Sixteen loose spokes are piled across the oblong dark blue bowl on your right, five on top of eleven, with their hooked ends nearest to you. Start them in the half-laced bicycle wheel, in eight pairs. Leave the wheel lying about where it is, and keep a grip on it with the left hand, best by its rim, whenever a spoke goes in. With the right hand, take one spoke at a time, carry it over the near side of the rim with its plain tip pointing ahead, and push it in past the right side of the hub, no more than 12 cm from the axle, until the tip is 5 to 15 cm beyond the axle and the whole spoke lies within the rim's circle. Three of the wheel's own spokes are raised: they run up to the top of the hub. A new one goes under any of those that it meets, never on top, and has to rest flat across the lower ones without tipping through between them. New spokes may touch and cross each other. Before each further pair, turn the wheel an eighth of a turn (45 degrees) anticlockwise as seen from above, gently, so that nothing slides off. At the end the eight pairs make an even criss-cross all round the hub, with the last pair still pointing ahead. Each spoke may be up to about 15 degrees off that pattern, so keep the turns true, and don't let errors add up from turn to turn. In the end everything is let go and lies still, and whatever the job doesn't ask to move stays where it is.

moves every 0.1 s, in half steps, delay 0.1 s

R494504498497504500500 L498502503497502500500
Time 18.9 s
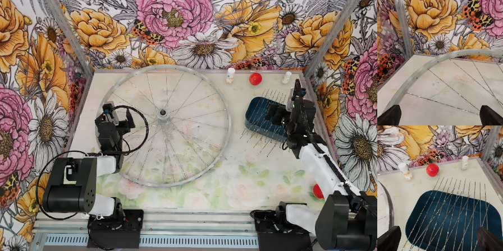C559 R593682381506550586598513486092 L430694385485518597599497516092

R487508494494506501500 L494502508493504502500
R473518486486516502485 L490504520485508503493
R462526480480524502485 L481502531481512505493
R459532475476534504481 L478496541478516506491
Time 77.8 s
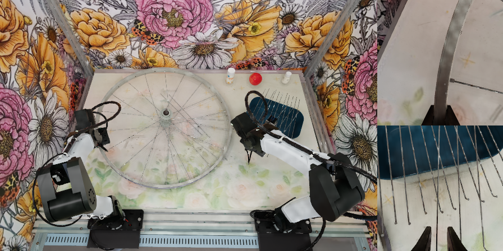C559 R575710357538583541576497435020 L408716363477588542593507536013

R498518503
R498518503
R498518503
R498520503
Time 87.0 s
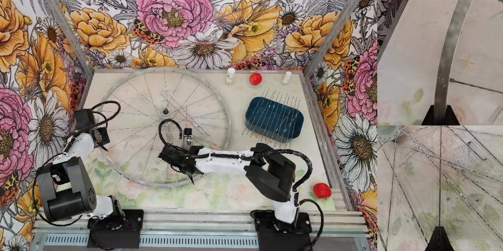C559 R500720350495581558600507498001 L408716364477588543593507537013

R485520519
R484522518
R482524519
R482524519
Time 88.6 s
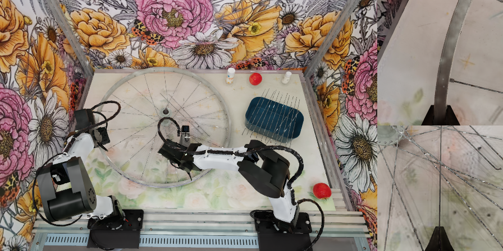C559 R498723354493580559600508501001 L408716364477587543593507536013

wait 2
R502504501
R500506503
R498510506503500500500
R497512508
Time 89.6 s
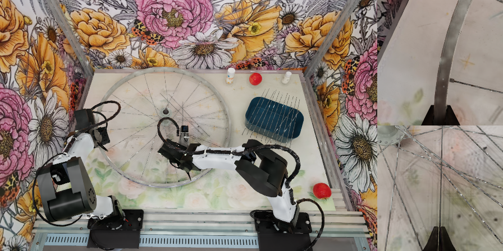C559 R496725355492580560600509502005 L408716364477587543593507536013

R507506501
R507504501
R508504499
R508504499
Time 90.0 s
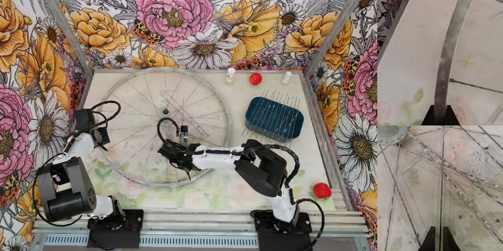C559 R496725356491580560600509502010 L408716364477587543593507536013

R508502499 L501502498500500500514
R508500499
R511486499 L501504498500498497519
R512474497 L502508497498496496510
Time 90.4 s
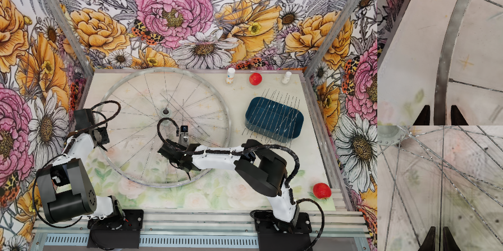C559 R496725356492580560600509502010 L408715364477587544594508534027

R520448498500502497500 L502496497498496496507
R528418499500506497500 L500484497
R529398502502506501500 L500478497
R544398512502514504507 L501468498
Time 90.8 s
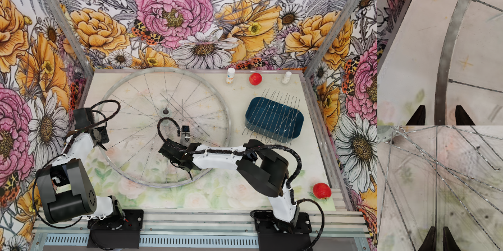C559 R499723355495581558600504502010 L407714364477587544594508534036

R565414518501522506507 L501464498497500498500
R576438519499524502500 L501466498
R589456516497528500500 L499474507494506498500
R595466511496528499500 L499484514492510497500
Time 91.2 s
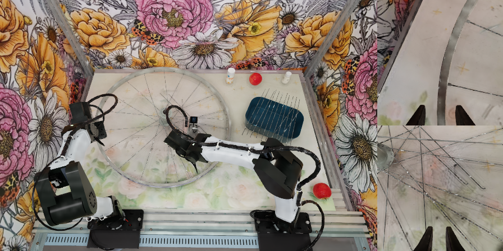C559 R507713359499581559600506493017 L407707367476586545594508534036

R602470506494530498500 L498492522492514497500
R579472503496524499500 L500506516490512497500
R578470498497524500500 L502514517490516497500
R585472493498526499500 L501516521490518497500
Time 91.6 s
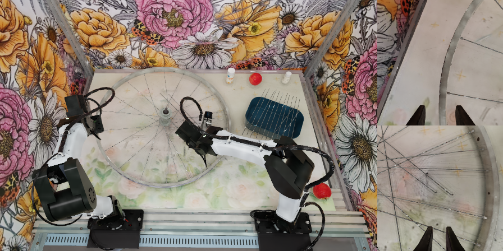C559 R520711362508582556598504481017 L406702371478586547595508529036

R600472492498528499500 L498510534490520497500
R581472495500524500500 L501512528492516497500
R580472492500524500500 L502512530492518497500
R582472486500524500500 L503516528490518497500
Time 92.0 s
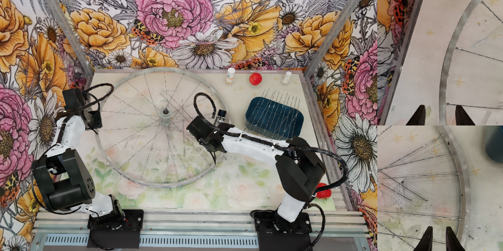C559 R532709362515583554595502470017 L405701376482586547597509521036

R599474481500528497500 L502516537490520497500
R580474482501524498500 L503518528492516497500
R579474481501522498500 L504520524492516497500
R583478476501522498500 L504520524491516495500
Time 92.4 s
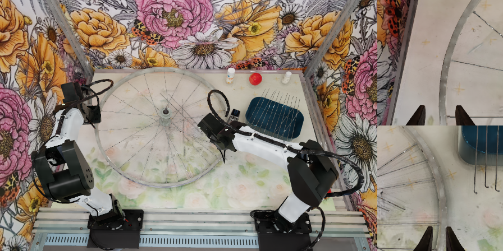C559 R544707361522583551591501459017 L404701382485586548599510513036

R598478473498526499500 L503518535491518495500
R578478475501522498500 L503518528492514497500
R577480474501520498500 L507522523491516495500
R579486471500518497500 L510524523491516495500
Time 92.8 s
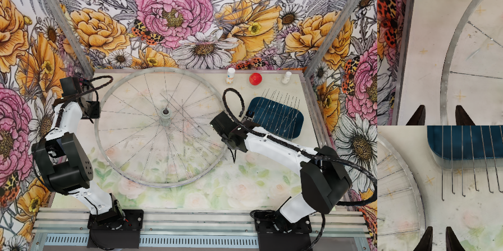C559 R555705359528583548587500450017 L403700388488587549599511505036

R596488466498522499500 L510522533491518495500
R574486474498518499500 L510524523491514495500
R569492473500514497500 L512524530491518495500
R571502472500514497500 L516524538488522496500
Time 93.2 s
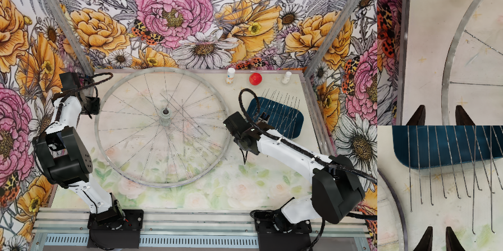C559 R567705356533583545581499441017 L403699393491587549599511498036

R584508467498514496500 L517522549490524497500
R564510477500510500500 L524524554488528496500
R538510487 L529528548488528496500
R515512494 L533530542487526494500
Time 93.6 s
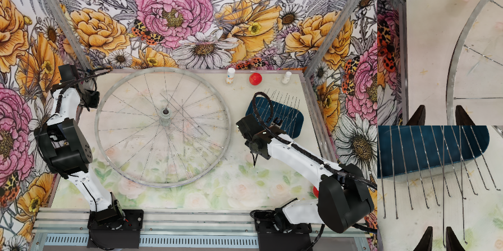C559 R579708352538583540576496435017 L402698402494587549599513489036

R504506498 L535532530487524494500
L533534523487520494500
R498492499 L529532518488518493500
R498494496 L529534515488516493500
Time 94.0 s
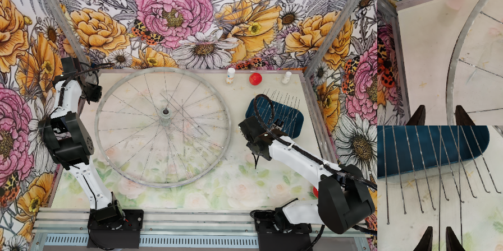C559 R580709352538583540576496436017 L403698409498588548597514479036

R499494494 L526534513488514493500
R499496494 L527534508489512494500
R499498494 L527534508489512494500
R499502494 L527534511489512494500
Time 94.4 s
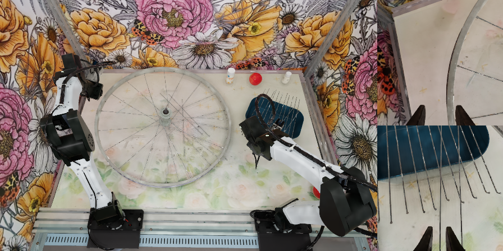C559 R580708352537583542577498436017 L404698412500588547596514474036

R499502494 L524534511491510493500
R501502496 L523534506491508493500
L522536497489506491500
L522534497489504494500
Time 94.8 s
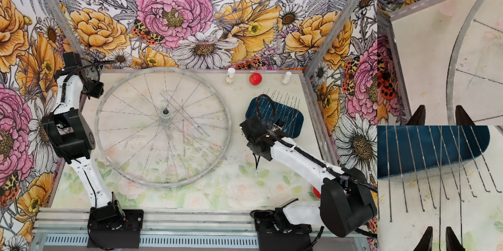C559 R580709352536583542577499436017 L405698414502588547595514471036

L521534499491504493500
L521534499491504493500
L517530498492504494500
L510520497494502495500
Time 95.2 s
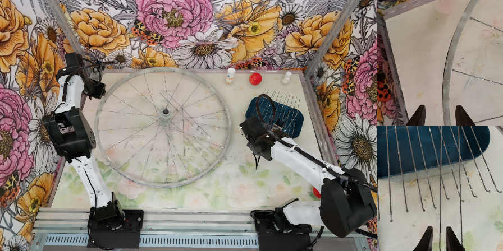C559 R580709352536583542577499436017 L407701414504589545594511469036

L504504498
hold
L499496502
hold
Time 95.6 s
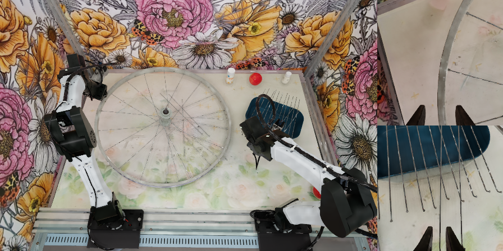C559 R580709352536583542577499436017 L408702413506590543594509468036

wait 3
R500506500 L499508502498498503500
R497510500 L498516503496498505500
R498514499 L498526503
R499516502 L496534502
R498516503 L492538501
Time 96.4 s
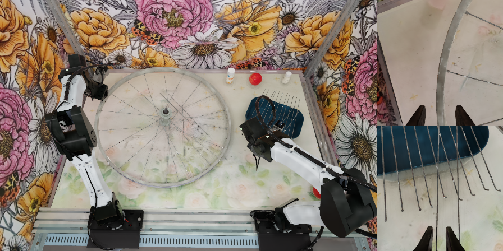C559 R581710351537584540577497436017 L408704414506590542594509468036

R497516508 L490544500
R495514509 L490548500
R497516508 L489546501
R497516508 L489540501499498504495
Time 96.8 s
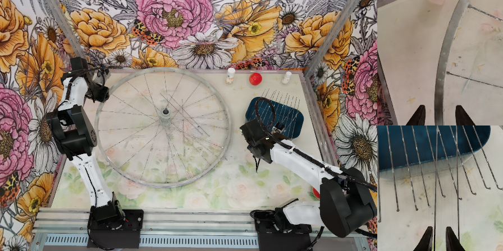C559 R581712351537584541577498436017 L408708414506591542594509467036

R497516508 L487536500499498504495
R497512508 L488530499499498504492
R497512508 L490526497499498504492
R498510506 L492522497498498503492
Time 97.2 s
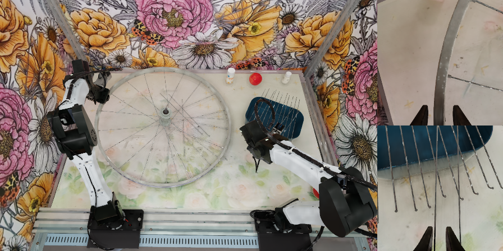C559 R581713351536583541577498436017 L408711414506590542594509468028

R498510506 L492520497498498503492
R498508506 L494518495498498503492
R498508506 L494516495498498503493
R496506505 L492514497
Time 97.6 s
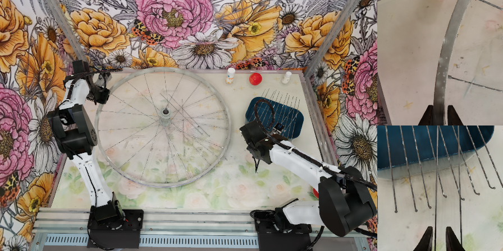C559 R581714351536583541577498436017 L408712415506591542594509467017

R498502503 L494514495
L495510496
L497508498
hold
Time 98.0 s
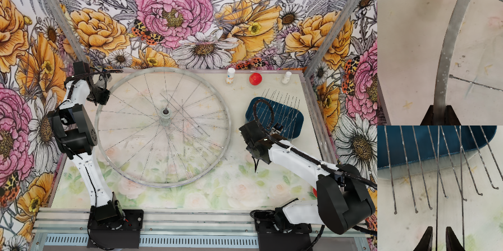C559 R581714351537584541577498436017 L408713414505591541594509468014

R499498502501500498495 L500500500502500501495
R499498502501500498495 L500500500500500500495
R500498500501500498494 L500498500500500500495
R500498500501500498495 L501496498500502500495
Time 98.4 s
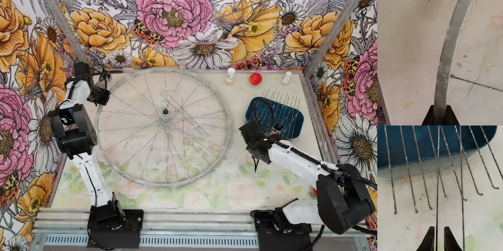C559 R581714351537584541577498436012 L407714414504591541594510468012

R502498501501500498495 L501496498500502500495
R502498501501500498495 L501496498500502500506
hold
hold
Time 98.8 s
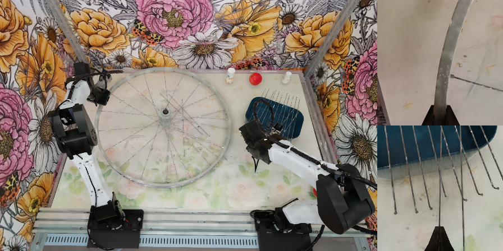C559 R581714351537584541577498436001 L407714414504591541594510469012

hold
hold
R502488501
R500476500
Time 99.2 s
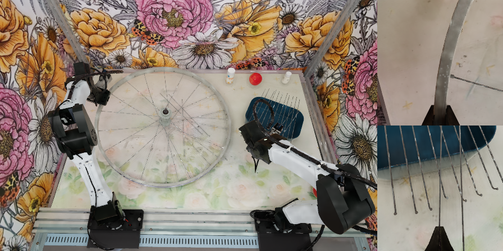C559 R581714351537583541577498436001 L407714414504591542594510469012

R490458490
R481444482
R479442481
R483452476
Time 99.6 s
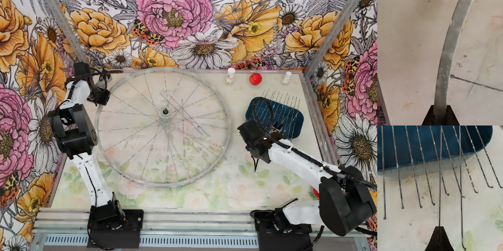C559 R579710351537583542577498437001 L407714414504591542594510469012

R488464473
R489470471
R490470477
R492470481
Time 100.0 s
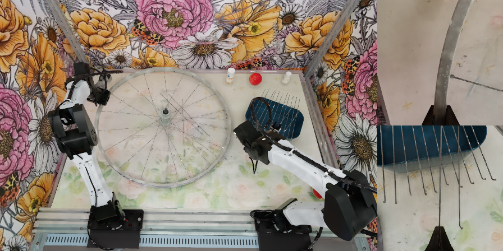C559 R576706347537583542578497437001 L407714414504591542594510469012

R492470484
R491472485
R491472485
R494474488
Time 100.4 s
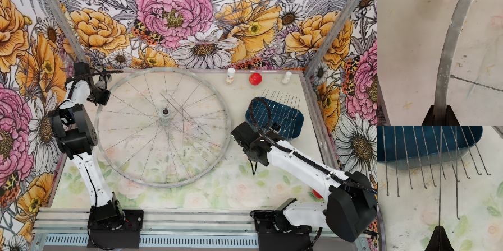C559 R575704345537583541577497437001 L407714414504591542594510469012

R497478490
R499480494
R500482497
R498482499
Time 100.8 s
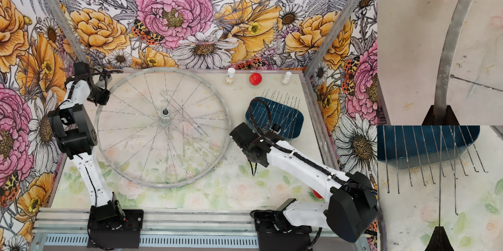C559 R574703344538583541577497436001 L407714414504591542594510468012

R498482499
R498486499
R501492498
hold
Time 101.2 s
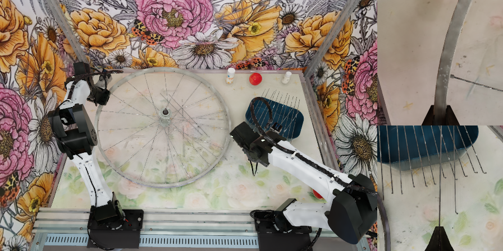C559 R574701344537583542576498436001 L407714414504591542594510468012

hold
hold
hold
R482502494499494502500
R466506488498488503500
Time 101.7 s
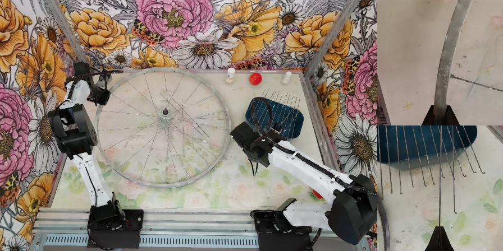C559 R574701344537583542577498436001 L407714414504591542594510468012

R442510477499478504500
R428516469498474506500
R423518465495472506500
R424522461494474508500
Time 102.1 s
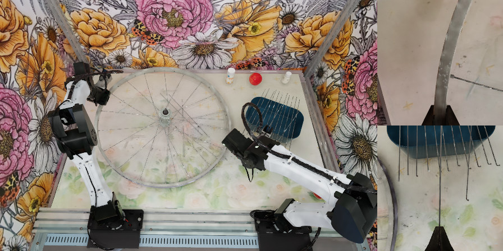C559 R565701340530583547584499446001 L407714414504591542594510468012

R423524455492472507500
R420526453491472508500
R420522450491472508500
R418518449490472510500
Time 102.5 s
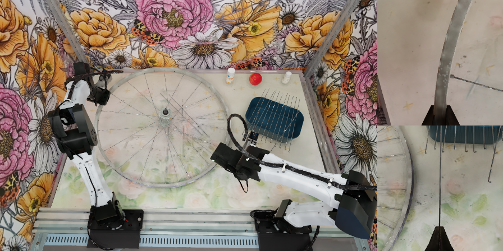C559 R553702334520584551592501462001 L407714414504591542594510468012

R417514447490472510500
R437512461491480508500
R441522459491480508500
R437532453489478507500
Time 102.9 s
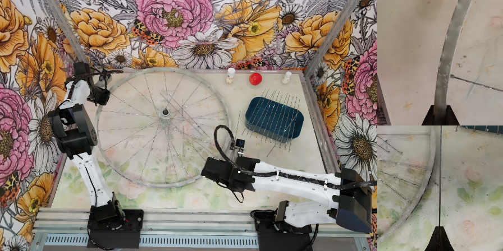C559 R542702327510585552597504476001 L407714414504591542594510468012

R426538442489474507500
R437538451491478505500
R440528450491482505500
R436518445492484507500
